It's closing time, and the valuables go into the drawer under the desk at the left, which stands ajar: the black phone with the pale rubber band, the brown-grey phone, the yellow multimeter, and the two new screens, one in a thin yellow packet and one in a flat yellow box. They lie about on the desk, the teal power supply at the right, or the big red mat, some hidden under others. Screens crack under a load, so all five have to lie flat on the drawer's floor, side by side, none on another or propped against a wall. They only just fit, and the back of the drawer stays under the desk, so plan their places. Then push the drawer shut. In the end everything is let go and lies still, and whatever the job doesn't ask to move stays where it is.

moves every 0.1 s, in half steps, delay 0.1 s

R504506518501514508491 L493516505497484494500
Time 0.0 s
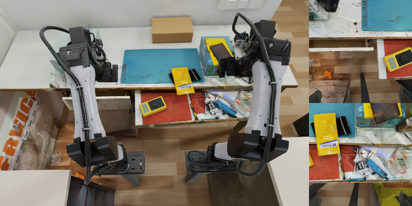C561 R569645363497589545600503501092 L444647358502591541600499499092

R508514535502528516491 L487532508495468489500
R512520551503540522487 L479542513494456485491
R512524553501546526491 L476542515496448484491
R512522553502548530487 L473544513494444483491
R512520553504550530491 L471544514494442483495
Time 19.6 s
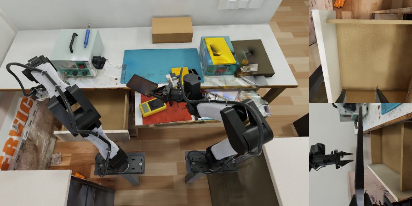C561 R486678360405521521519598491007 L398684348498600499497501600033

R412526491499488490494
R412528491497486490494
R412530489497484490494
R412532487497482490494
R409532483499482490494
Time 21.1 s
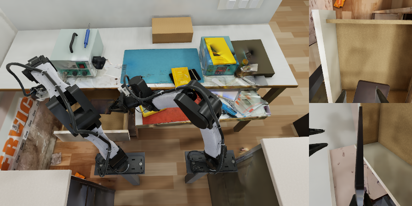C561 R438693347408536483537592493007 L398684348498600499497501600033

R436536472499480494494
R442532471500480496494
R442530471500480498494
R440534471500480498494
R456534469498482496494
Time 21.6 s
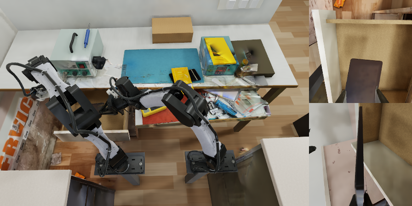C561 R427697345411538475541591496007 L398684348498600499497501600033

R462532470498484496494
R462528472498484498494
R460528473500484498494
R464530470500484496494
R468530472498486496494
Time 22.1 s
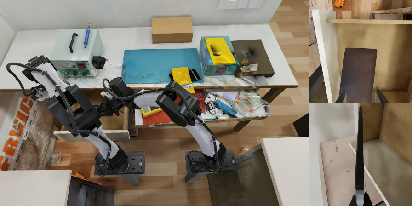C561 R422699343413540470543590496007 L398684348498600499497501600033

R471528473498486498494
R471528473498486498494
R470530471498486498494
R475530473498486498494
R481528474498488498494
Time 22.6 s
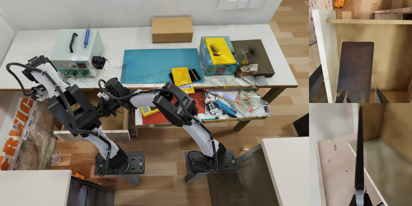C561 R419700342414540468543590497007 L398684348498600499497501600033

R485526476500490498494
R487524477500490498494
R487524477500490498494
R485524478500490498494
R489520479498492500494
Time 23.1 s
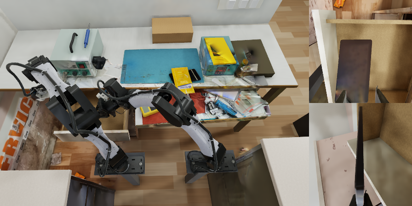C561 R418702341415540466544590498007 L398684348498600499497501600033

R494514487
R497504494
hold
R498496502
R498496504
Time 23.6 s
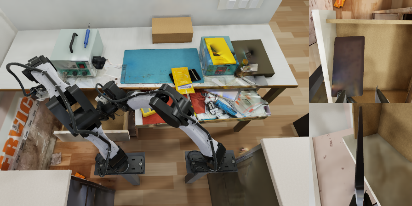C561 R418704339416540463544590498007 L398684348498600499497501600033

hold
hold
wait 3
R490522499501498494494
R477544497501496490494
R479566491501496488494
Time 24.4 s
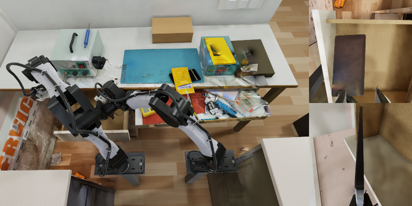C561 R415705340417541463544590499007 L398684348498600499497501600033

R486582484503498488494
R494576483503500490494
R494562487503502492494
R497544492503502496494
R499538492
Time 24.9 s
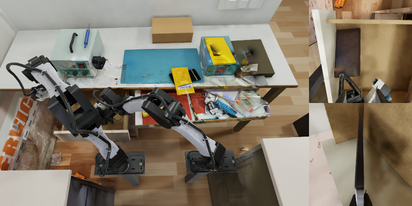C561 R414718337420544460548587500007 L398684348498600499497501600033

R499530494
R503524494502504496494
R503520496501504494494
R505520495501504494494
R507530495501504478494
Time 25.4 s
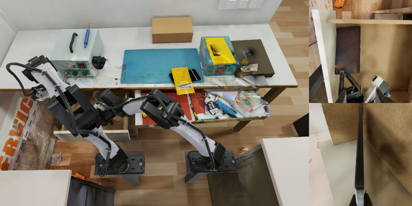C561 R413719337419544461547588501007 L398684348498600499497501600033

R509538495503504461494
R502540498509502455526
R502562498510504448526
R506584501510504450538
R507578507513504458522
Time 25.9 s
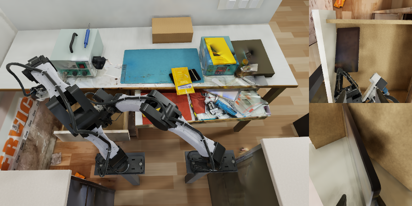C561 R413725334436565459571571501043 L398684348498600499497501600033

R516552514514504464512
R522532515514502468500
R524514515512502470500
R526510511511502471500
R524492511509502477500
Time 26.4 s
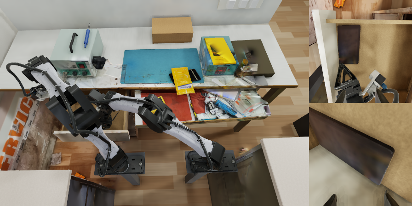C561 R417727336450578462583555503055 L398684348498600499497501600033

R520476514508502483500
R518458518507502489500
R517448522507502493500
R525448525509500493500
R531444526515498494500
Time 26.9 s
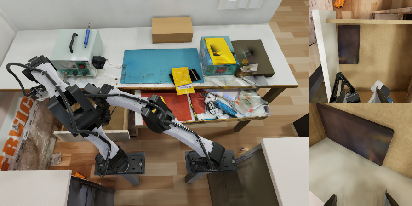C561 R418715336454580462586551505055 L398684348498600499497501600033

R544448533528494497500
R557440539540490497500
R566418546551486502500
R571406552557486505500
R577416553557486503500
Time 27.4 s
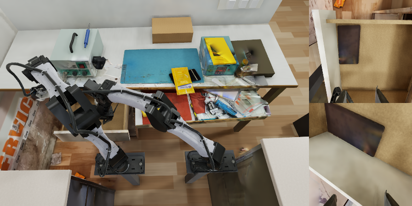C561 R425706338455585474583551523055 L398684348498600499497501600033

R583430550556486499500
R585440550556486497500
R586442548556486495500
R567456540542492495500
R548472532528498495500
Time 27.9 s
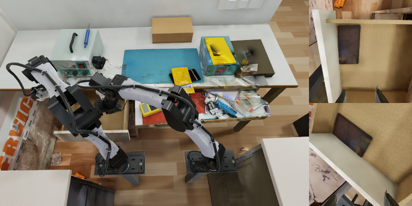C561 R436693343453588494576544548055 L398684348498600499497501600033

R535490526515502494500
R533502520509504491500
R531498520507506493500
R528496519507506493500
R524494515505506495500
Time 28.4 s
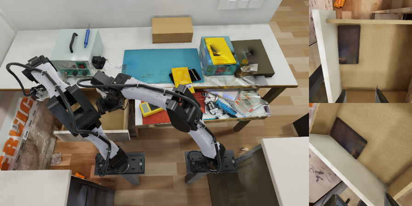C561 R438693346454589498576540551055 L398684348498600499497501600033

R515490508
R510492501
R506498499
R504504498
R500504498
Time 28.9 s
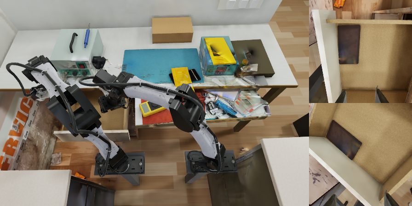C561 R440691347455589501577538550055 L398684348498600499497501600033

hold
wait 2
R524498515503496496500
R550492530509494491500
R568484544515490488493
R573476550519488490493
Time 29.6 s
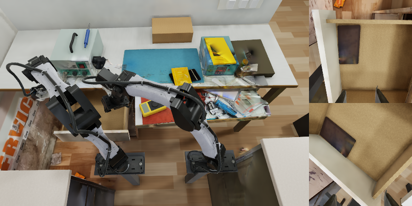C561 R447692350460592502579533551052 L398684348498600499497501600033

R570474548521484489492
R572478544521482487500
R572482544520482485494
R572484546520482485500
R572484546520482485494
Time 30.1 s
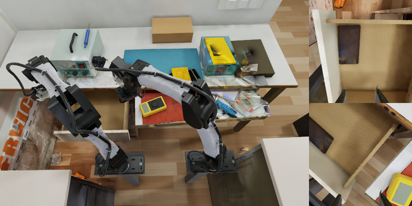C561 R462687360467594509577521560041 L398684348498600499497501600033

R574484545520482485500
R574482545520482483494
R574482545520482483500
R574484545520482483495
R574484545520482483500
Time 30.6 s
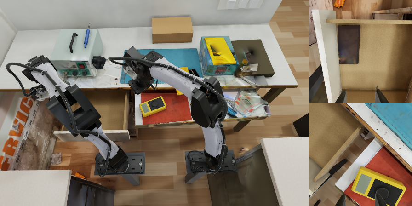C561 R479683371475595518572506569031 L398684348498600499497501600033

R576486543518482484494
R574486543518482484495
R576486543518482482494
R574486543518482482500
R574488545518482482495
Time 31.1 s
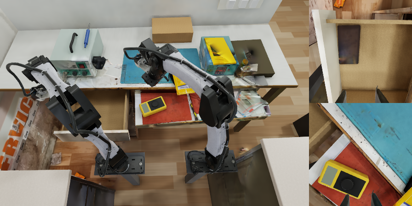C561 R494680379482595526567493574022 L398684348498600499497501600033

R574488545518482482500
R572488548518482482500
R571486550518482484500
R571486550518482484500
R571486550518482484500
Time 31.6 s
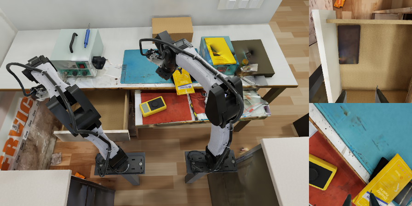C561 R511678390490593535559477577019 L398684348498600499497501600033

R569488550518480482494
R568488548518480482494
R568490548518480482495
R568488548518482482500
R570488548516482482500
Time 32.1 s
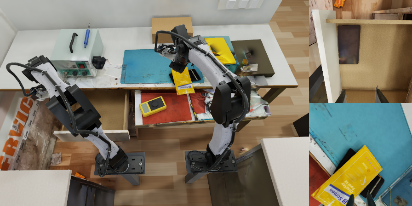C561 R525676400495589544551464578012 L398684348498600499497501600033

R568488548516482482500
R568490548516482482500
R566492548516482482500
R566494546514480482500
R566496546514480482500
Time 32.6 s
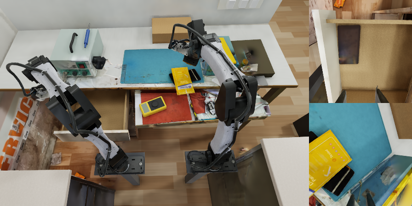C561 R541673410500584555541450577012 L398684348498600499497501600033

R564498549514480482495
R562502549512480484495
R557510552510480485500
R553516558508478485500
R548522565508478485496
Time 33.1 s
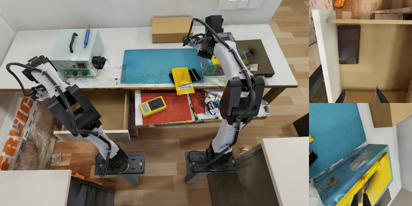C561 R558668419506576565529437572004 L398684348498600499497501600033

R547522573508478487500
R544516579511480489500
R540512584511480491500
R535516588509482493500
R533522591509482493500
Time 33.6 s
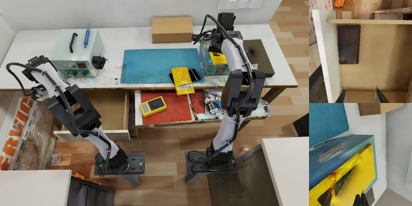C561 R570670432508571570517430569000 L398684348498600499497501600033

R516520567506486497500
R511522559506486497500
R509518561506486497500
R514520565506488497500
R508524549504490500500
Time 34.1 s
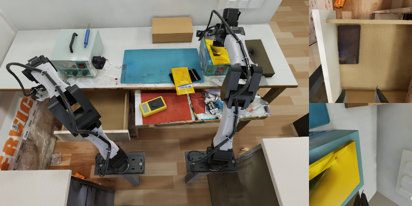C561 R576670443507567574510426566000 L398684348498600499497501600033

R505526540502492500500
R501522540502490502500
R503520542504492502500
R505526538502492502500
R502530534500492502500
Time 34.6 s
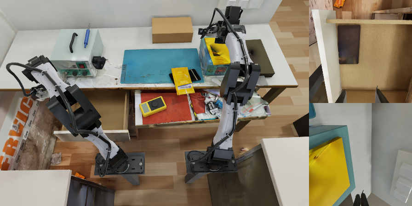C561 R579671447507565575508424565000 L398684348498600499497501600033

R500528534500492502500
R500526532500492502500
R502528530500494502500
R499530524498494502500
R496530521498494504500
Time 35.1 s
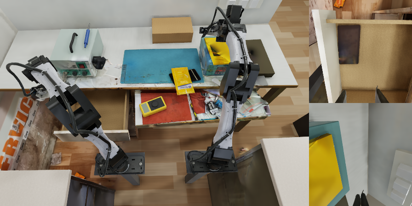C561 R580671451507564577506423563000 L398684348498600499497501600033

R494530517498494504500
R492528517498494504500
R492528515498494504500
R492528515498496504500
R494526513
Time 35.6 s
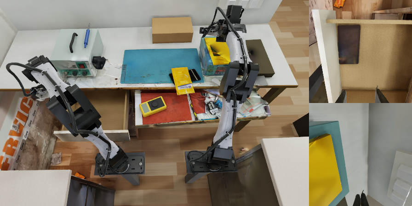C561 R580673452506565576505424564000 L398684348498600499497501600033

R497514510
R497500506
R498492504
R498492502
hold
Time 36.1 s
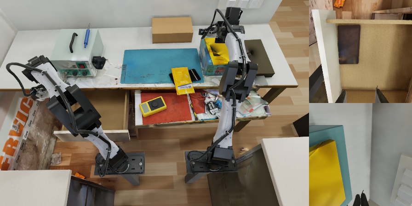C561 R579675453504565576505424564000 L398684348498600499497501600033

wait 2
R500514516496500500500
R500530530494500501500
R500550530490500501500
R497566523486500502500
R495560509486500502500
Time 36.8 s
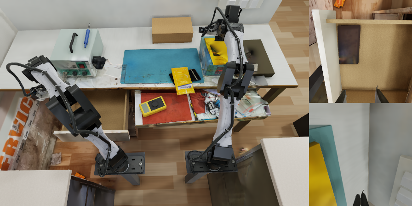C561 R580679458504566575506425566000 L398684348498600499497501600032

R494544501490500501500
R494526497492500499500
R493518495494500499500
R494516497
R493518495
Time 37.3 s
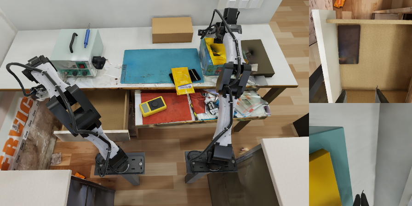C561 R580683459504568573506427568000 L398684348498600499497501600032

R495524489490500499500
R493530479486500500500
R497528472484500500500
R496526468484500500500
R496520464486500500500
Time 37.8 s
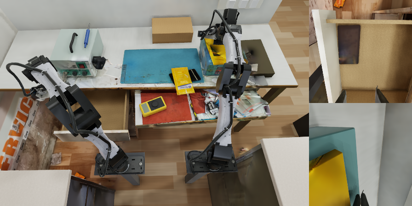C561 R580686456503572569506431572000 L398684348498600499497501600032

R497510460488500499500
R498510454486500500500
R500510452486500498500
R501510462488500497500
R502510469490500499500
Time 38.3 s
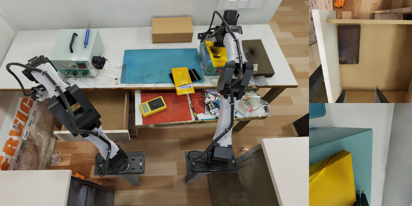C561 R579685452503574567506433574000 L398684348498600499497501600032

R503510475492500499500
R503510475492500499500
R503510477492500499500
R504510479492500499500
R504490483496500498500
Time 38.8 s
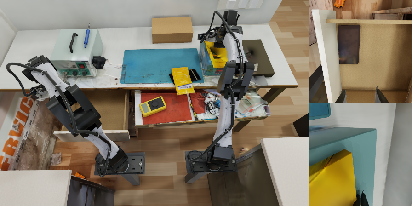C561 R579685450503575566506434575000 L398684348498600499497501600032

R505470487502502498500
R505452491508502497500
R505436495512502497500
R505428477518502496514
R505422461522500495506
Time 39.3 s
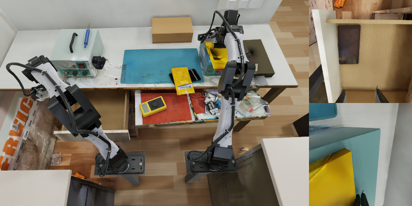C561 R579684448503575566506434575004 L398684348498600499497501600032

R507424441524500497500
R508436433524500497500
R503450427522498499508
R499456428520496500508
R497456428522496499508
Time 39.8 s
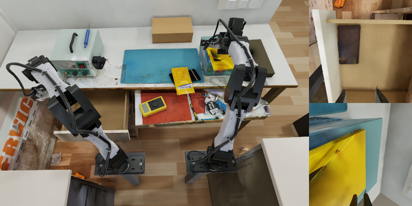C561 R580678432505568573506427568010 L398684347498600499497501600032

R497454430522496499505
R497456428522496499506
R497456430522494499500
R497460430526494499507
R498462432528494501506
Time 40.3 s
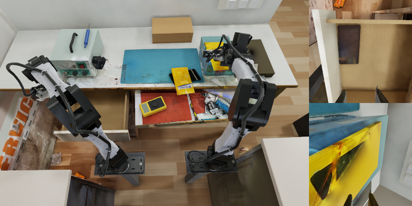C561 R581675415505560580505420560020 L398684347498600499497501600032

R496466430530494500509
R496470430530494500506
R496472430530494498508
R496474430532494498506
R494474436530494498509
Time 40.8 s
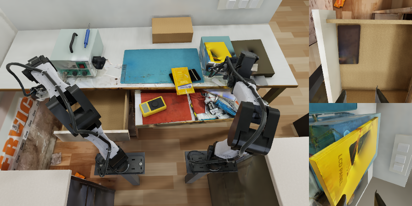C561 R582674399505544590505410544034 L398684347498600499497501600032

R493478444526494499506
R495476456522492499500
R495478474516494500500
R494476483516494500506
R494476485516494500506
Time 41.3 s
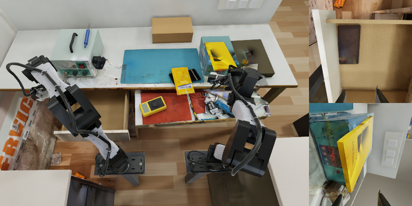C561 R582673388503534594504406534044 L398684347498600499497501600032

R498476482516496500500
R496476484514496500500
R496476486514496500500
R497476488514496500500
R497476488514496500500
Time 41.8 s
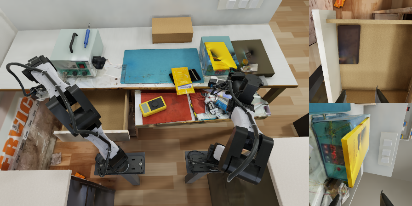C561 R582673384503529596504404529045 L398684347498600499497501600032

R497476490512498501500
R497476494510498501500
R498476500508498501500
R498476504508498501500
R498478504508498501500
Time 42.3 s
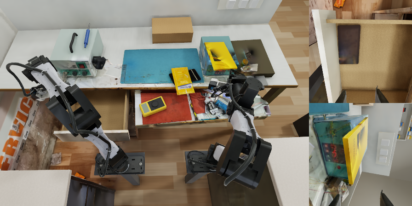C561 R582673382502527596503404527045 L398684347498600499497501600032

R500478504508498501500
R500478504508498501500
R498482504
R498486504
R500488502
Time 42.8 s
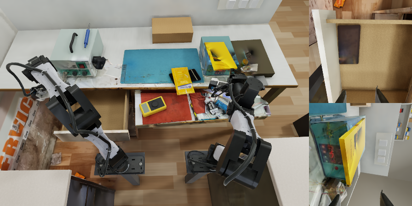C561 R581672383502525597504403525045 L398684347498600499497501600032

R500490502
R500490502
R502492502
R502492502
R502494502
R502494502
R502494502
R500494502
R500494502
R500496502
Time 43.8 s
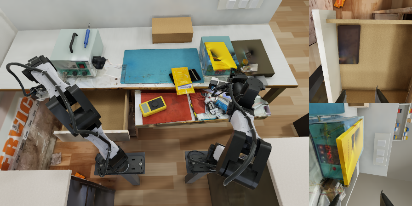C561 R581670383501524597504403524045 L398684347498600499497501600032

hold
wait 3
R499528506510500499500
R497554512520498500500
R491616511513496508500
R485656510504494516500
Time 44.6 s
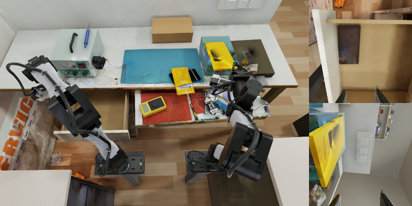C561 R583668386502502600497400503045 L398684347498600499497501600032

R485628524496494517500
R484600538488496516500
R484550550491496511500
R492518563497500506500
R499512555497504504500
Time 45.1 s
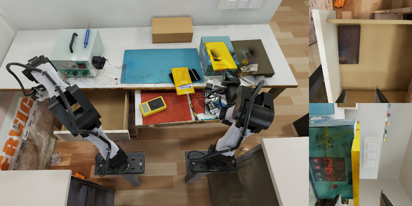C561 R581680395498499600501400499045 L398684347498600499497501600032

R497522543493504505500
R498528534491504505500
R498528534491504505500
R499528522491504505500
R497528510491504505500
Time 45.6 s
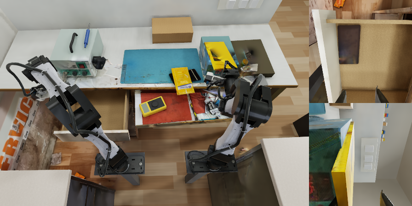C561 R582679403498499600501400499045 L398684347498600499497501600032

R496530502491504505500
R496528502493502505500
R496528502493502505500
R494528503492502503500
R496524500492502503460
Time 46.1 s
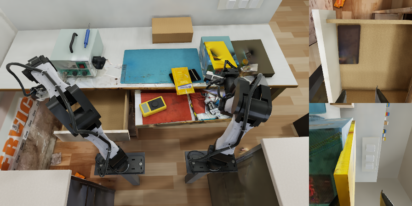C561 R581681404499500600502400500045 L398684347498600499497501600032

R498518498494502503460
R500512498496502500479
R500508498498500500493
R498504498500500500494
R498504496500500500494
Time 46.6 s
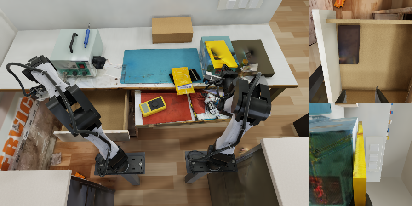C561 R581683404500503600503400503007 L398684347498600499497501600032

hold
hold
R499482492504500500494
R499464490508500497494
R500440480506500497494
